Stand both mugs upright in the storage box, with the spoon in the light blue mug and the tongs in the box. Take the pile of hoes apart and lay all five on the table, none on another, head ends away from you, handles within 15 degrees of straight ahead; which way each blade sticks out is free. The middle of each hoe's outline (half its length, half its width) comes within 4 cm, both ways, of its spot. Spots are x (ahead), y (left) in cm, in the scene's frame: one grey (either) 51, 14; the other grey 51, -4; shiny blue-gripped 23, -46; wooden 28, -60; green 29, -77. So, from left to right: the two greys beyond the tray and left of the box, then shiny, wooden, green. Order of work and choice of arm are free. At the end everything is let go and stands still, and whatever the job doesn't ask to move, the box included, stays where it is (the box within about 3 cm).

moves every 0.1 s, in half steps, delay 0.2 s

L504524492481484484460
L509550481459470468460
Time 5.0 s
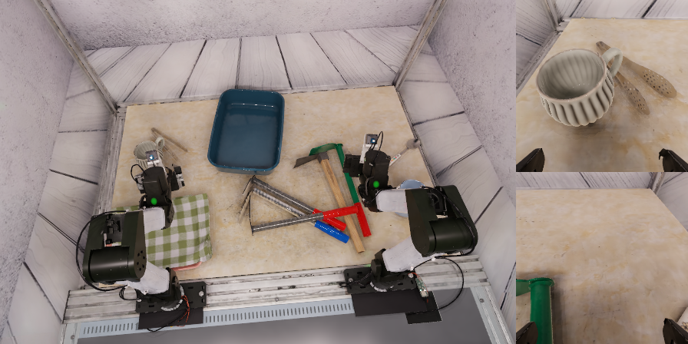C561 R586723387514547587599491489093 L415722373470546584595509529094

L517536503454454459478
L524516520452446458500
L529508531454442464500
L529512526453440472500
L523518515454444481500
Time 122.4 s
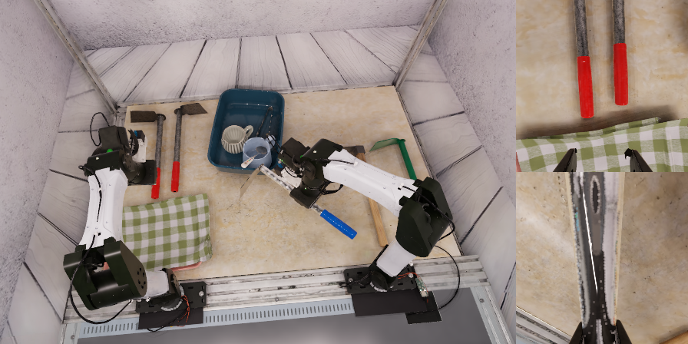C561 R534712339500600498568501573020 L417700356500591541600499502044

R546476506505556504490
R549486507505560504490
R558502512506566505490
R560510521509570506490
R548534529513560508490
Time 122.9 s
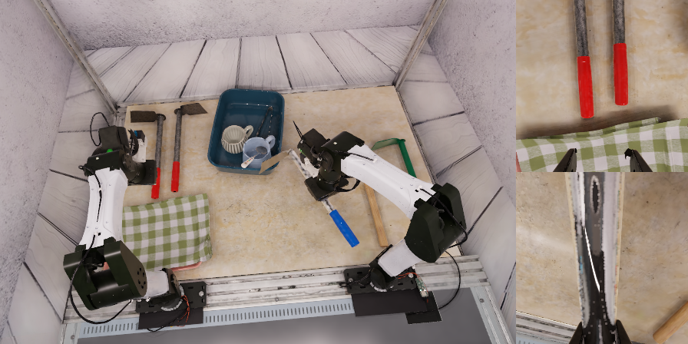C561 R545710341500600497590501543020 L417700356500591541600499502044

R533552536517550510490
R517576530517530510490
R503588525516518508490
R495582521513508508490
R493576517511504505490
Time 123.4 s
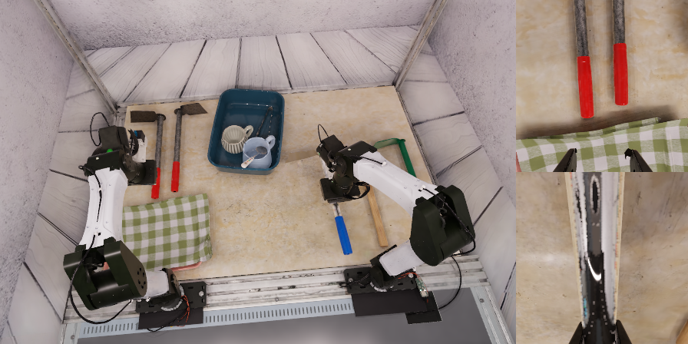C561 R556723342500600497599500511020 L417700356500591541600499502044

R493558515508502504490
R497542510506502501490
R497520512507502503490
R497506512507502503490
R499500508
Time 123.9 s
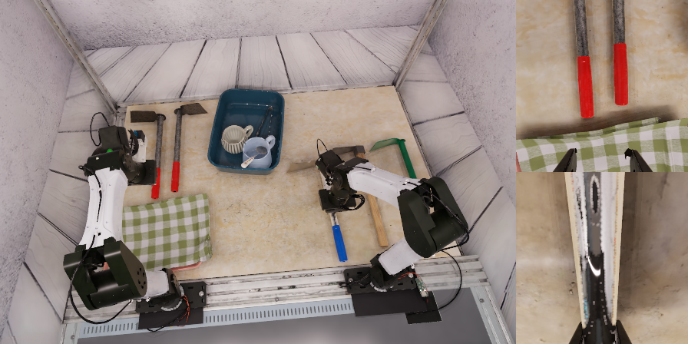C561 R556737341500600497600501509020 L417700356500591541600499502044

R499498506
R501498504
R501498504
R501498504
hold
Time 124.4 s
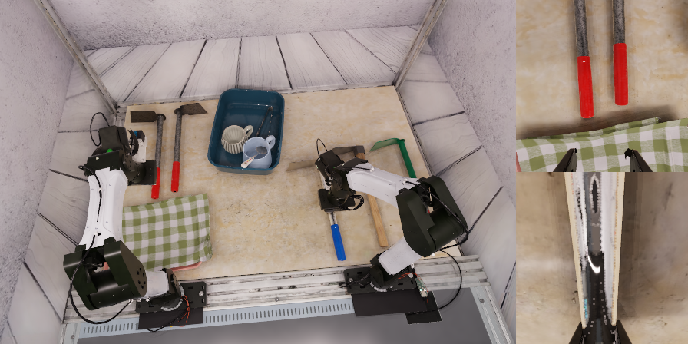C561 R556738342499600498600501509020 L417700356500591541600499502044

hold
hold
hold
R502498499502500499525
R502498499502500499525
R500498500500500500521
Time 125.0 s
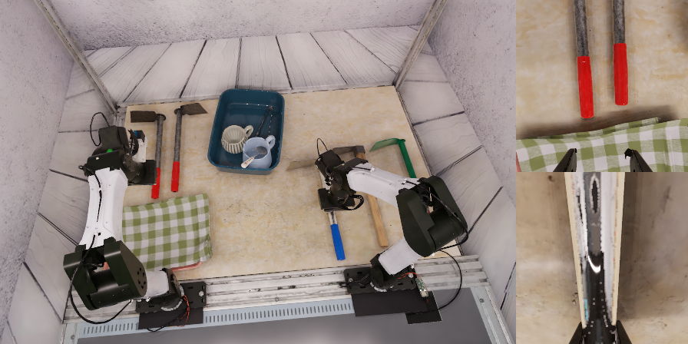C561 R556738343499600499600501509021 L417700356500591541600499502044

hold
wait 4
R508472487495500496500
R514446475488500494500
R510418483492500496500
R504404495497500500500
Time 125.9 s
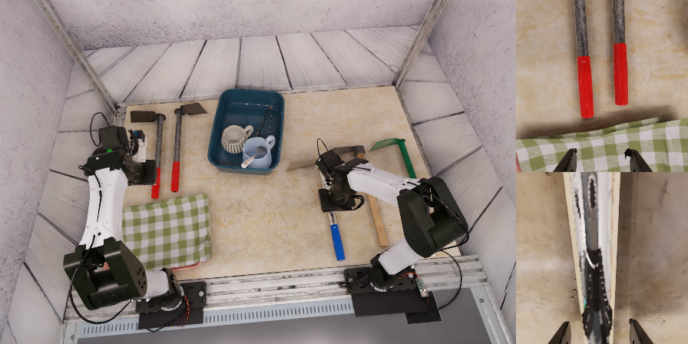C561 R557737342499600498600501508043 L417700356500591541600499502044

R503412498
R505426497499500498500
R503444498
R503454500499500498500
R501470502
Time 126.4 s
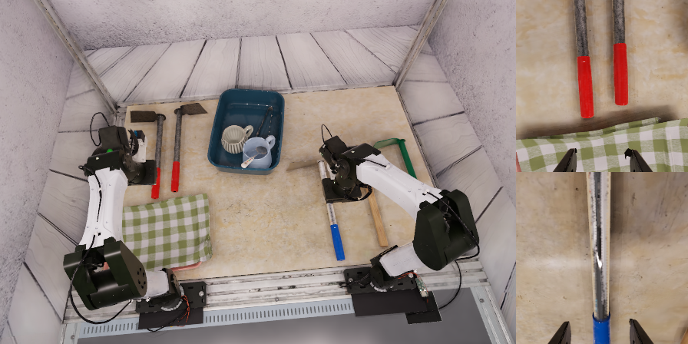C561 R556720343498600499600502508043 L417700356500591541600499502044

R500484500
R502492499
R500494503
R498494504
R498494504
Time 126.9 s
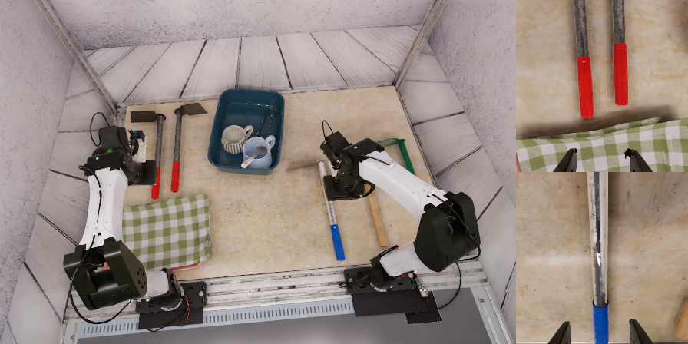C561 R556716342499600498600501508043 L417700356500591541600499502044

R496494505
R498496504
hold
hold
hold
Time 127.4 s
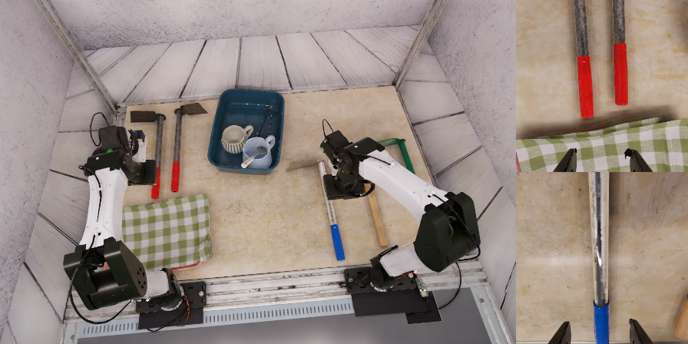C561 R556715343498600499600502508043 L417700356500591541600499502044

hold
hold
hold
hold
hold
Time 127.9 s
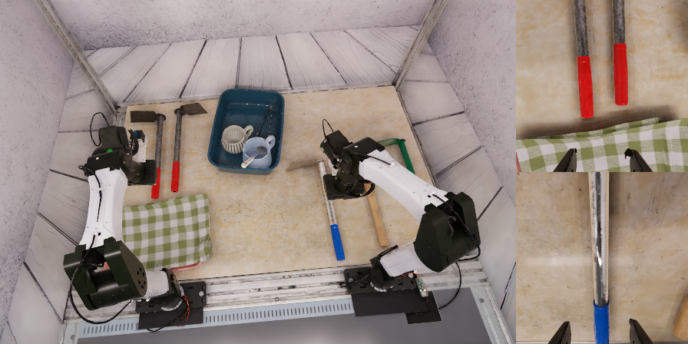C561 R556715343498600499600502508043 L417700356500591541600499502044

hold
hold
hold
hold
hold
